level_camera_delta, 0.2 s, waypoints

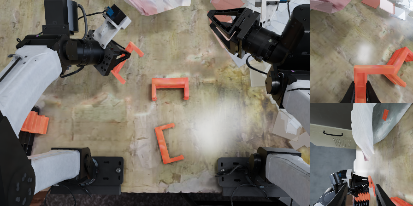R 101 518 324, -78 18 61, 24 97 2, 45. L -117 613 297, 59 74 32, 64 -18 -75, 18. Camera 708, -6 97 26, 100 6 0

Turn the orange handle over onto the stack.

R450460440497472533501 L540440520482472452483
